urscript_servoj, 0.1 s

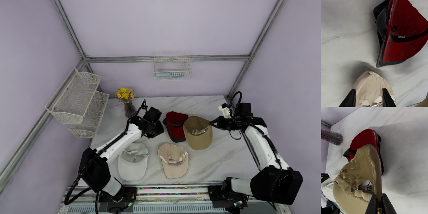R joints -9 77 68 -52 -39 5, 327 -248 212, 47 55 -69, 9 -81 -58, 7. L joints -35 90 76 -48 5 -56, 306 69 165, 33 -34 -88, 26 -86 43, 36. Camera -92 58 883, 64 0 -77, -1 -100 -1
servoj([-0.1621, 1.3442, 1.1856, -0.9049, -0.6745, 0.0908]) # right
rq_move(236) # right
servoj([-0.6060, 1.5729, 1.3287, -0.8341, 0.0798, -0.9832]) # left
rq_move(156) # left

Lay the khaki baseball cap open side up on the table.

servoj([-0.2398, 1.2739, 1.0607, -0.9402, -0.6958, -0.0002]) # right
rq_move(255) # right
servoj([-0.6106, 1.7103, 1.5246, -0.9229, -0.0327, -1.0663]) # left
rq_move(175) # left
